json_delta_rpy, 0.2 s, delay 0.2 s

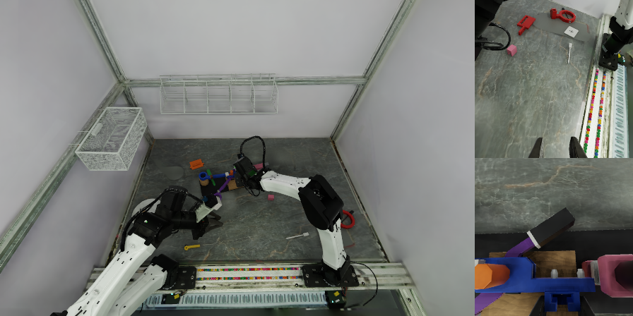R 424 14 72, 62 16 -76, 25 -97 -1, 26. L 140 115 217, 18 -81 -55, -93 -32 17, 23. Camera -114 58 871, 64 -2 -77, -2 -100 1

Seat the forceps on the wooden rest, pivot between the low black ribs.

{"right": {"position": {"x": -0.5, "y": -0.4, "z": -4.7}, "grip": 0.15}}
